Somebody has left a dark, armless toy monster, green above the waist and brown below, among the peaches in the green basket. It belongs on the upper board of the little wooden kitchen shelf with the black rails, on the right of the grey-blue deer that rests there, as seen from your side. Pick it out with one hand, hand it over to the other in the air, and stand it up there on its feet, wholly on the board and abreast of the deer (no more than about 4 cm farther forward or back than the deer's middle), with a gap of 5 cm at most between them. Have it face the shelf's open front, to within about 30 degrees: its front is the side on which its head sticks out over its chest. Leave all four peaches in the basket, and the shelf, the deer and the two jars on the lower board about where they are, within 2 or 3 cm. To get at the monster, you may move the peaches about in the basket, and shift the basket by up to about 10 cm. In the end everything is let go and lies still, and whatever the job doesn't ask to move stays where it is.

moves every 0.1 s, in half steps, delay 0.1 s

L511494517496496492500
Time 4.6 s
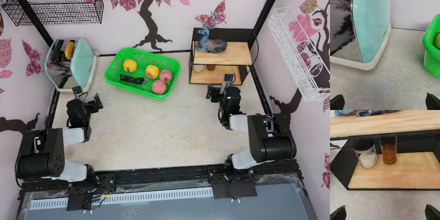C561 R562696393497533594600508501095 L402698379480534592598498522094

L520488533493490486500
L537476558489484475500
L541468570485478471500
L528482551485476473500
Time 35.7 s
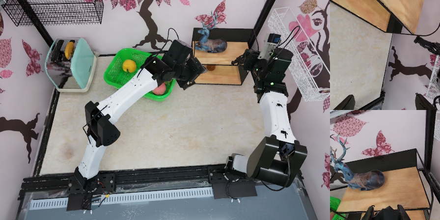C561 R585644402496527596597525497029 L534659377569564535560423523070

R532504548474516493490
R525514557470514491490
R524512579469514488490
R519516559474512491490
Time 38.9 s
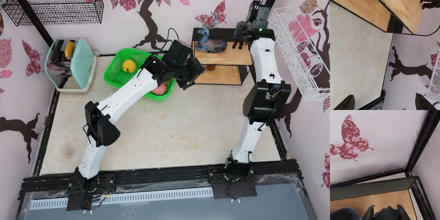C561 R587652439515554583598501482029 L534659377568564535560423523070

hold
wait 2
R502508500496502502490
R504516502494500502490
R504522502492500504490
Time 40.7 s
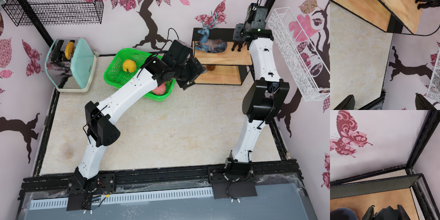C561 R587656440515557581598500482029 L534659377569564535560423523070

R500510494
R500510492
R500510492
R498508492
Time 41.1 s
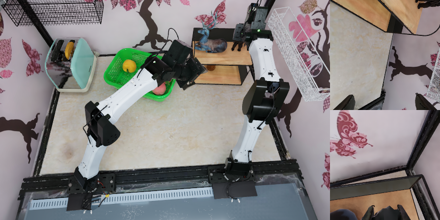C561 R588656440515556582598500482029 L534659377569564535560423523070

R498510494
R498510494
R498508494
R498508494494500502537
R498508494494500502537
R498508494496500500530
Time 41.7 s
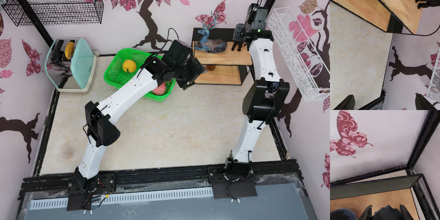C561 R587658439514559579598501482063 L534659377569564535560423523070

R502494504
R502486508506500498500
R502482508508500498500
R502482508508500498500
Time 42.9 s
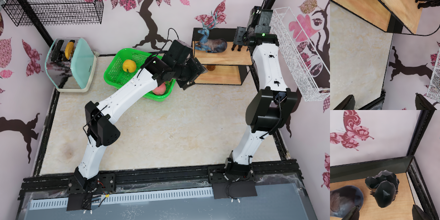C561 R586652427514558580598502482064 L534659377569564535560423523070

R495494480
R495492478
R495488478
R495486476
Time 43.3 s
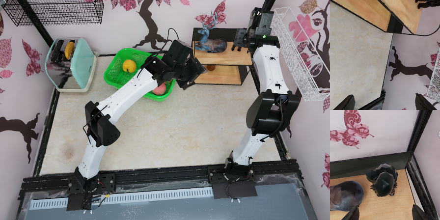C561 R585651425514558580598502482064 L534659377569564535560423523070

R495486476
R495492480
R497496486
R498502490
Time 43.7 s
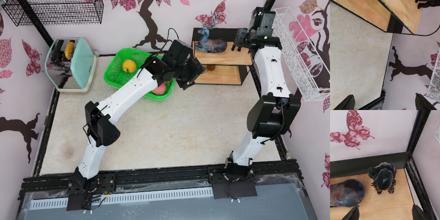C561 R585649423514557581598502482064 L534659377569564535560423523070

R498504490
R498504490
R498504492
R498500494
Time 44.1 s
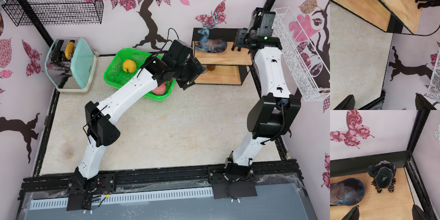C561 R585649422514557581598502482064 L534659377569564535560423523070

R498500496
hold
hold
hold
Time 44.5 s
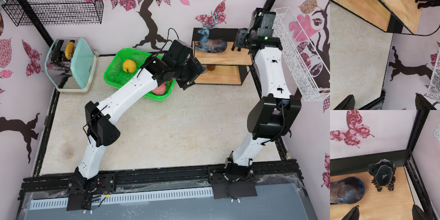C561 R585649422514558581598502482064 L534659377569564535560423523070

hold
hold
hold
hold
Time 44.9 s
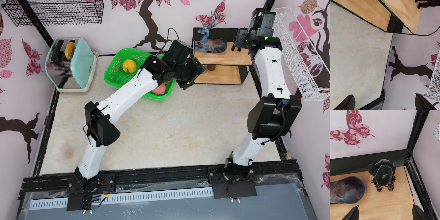C561 R585649422514558580598502482064 L534659377569564535560423523070

hold
hold
hold
hold
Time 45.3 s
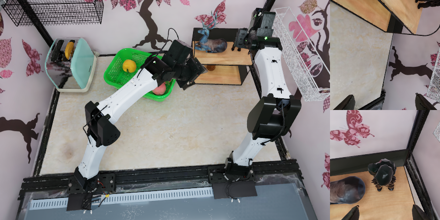C561 R585649422514558580598502482064 L534659377569564535560423523070

hold
hold
hold
hold
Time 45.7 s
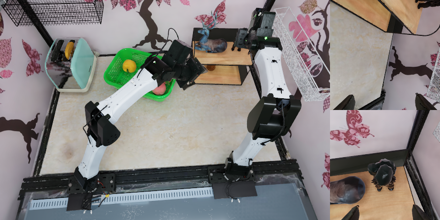C561 R585649422514558580598502482064 L534659377569564535560423523070

done
